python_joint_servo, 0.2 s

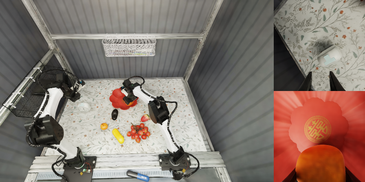R joints 33 136 119 -55 -3 -8, 442 -5 53, 22 21 -95, 66 -75 -1, 61. L joints 11 96 90 -60 4 46, 395 367 192, 41 1 -91, -54 -80 -25, 27. Camera -129 -63 893, 63 -1 -78, -2 -100 -1
right.servo_j([0.574, 2.379, 2.070, -0.959, -0.044, -0.132])
right.gripper.move(0.061)
left.servo_j([0.190, 1.681, 1.578, -1.042, 0.074, 0.809])
left.gripper.move(0.027)

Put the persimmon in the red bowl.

right.servo_j([0.566, 2.388, 2.071, -0.907, -0.032, -0.124])
right.gripper.move(0.021)
left.gripper.move(0.028)
